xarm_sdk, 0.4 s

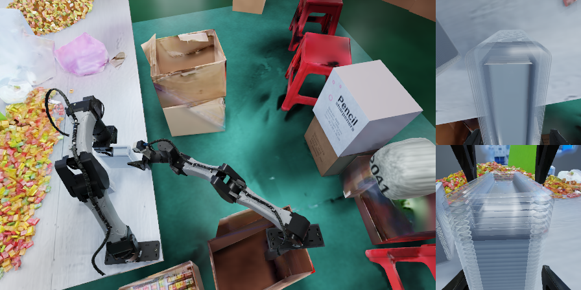R 384 335 71, 9 100 -2, 100 -9 -2, 63. L 389 387 151, -1 0 -100, 100 -8 -1, 59. Camera -146 -20 990, 52 -3 -86, -9 -100 -2
right.set_servo_cartesian([384.2, 335.1, 71.0, -139.5, -88.2, 44.2])
right.set_gripper_position(578)
left.set_servo_cartesian([389.4, 387.3, 150.6, -179.3, 0.3, 85.5])
left.set_gripper_position(538)

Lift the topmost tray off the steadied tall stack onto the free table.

right.set_servo_cartesian([383.3, 335.3, 70.7, -140.4, -88.0, 45.1])
right.set_gripper_position(368)
left.set_servo_cartesian([386.3, 386.7, 151.0, -179.2, 0.4, 85.8])
left.set_gripper_position(540)
